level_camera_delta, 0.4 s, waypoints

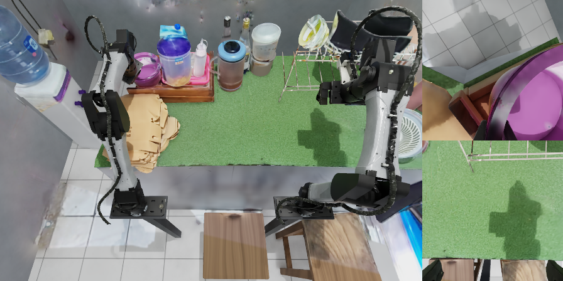R 373 594 461, 1 88 48, 100 0 -2, 93. L -355 748 704, -23 89 38, 50 -23 84, 15. Camera 901, -2 88 47, 100 2 0

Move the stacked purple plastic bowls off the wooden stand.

L495432489501500500493
